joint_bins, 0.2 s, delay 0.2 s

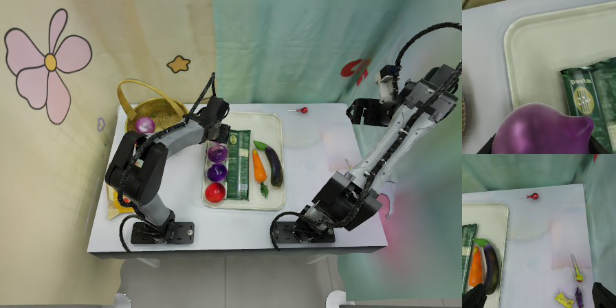R joints -44 77 98 -84 -29 -35, 251 -358 332, 61 7 -79, 0 -100 -9, 93. L joints -30 91 55 -23 -9 -14, 345 62 96, 52 -13 -85, -23 -97 0, 68. Camera -199 30 902, 49 -2 -87, -1 -100 2

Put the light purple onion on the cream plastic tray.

128 128 128 128 128 128 255 128 127 128 128 128 129 168
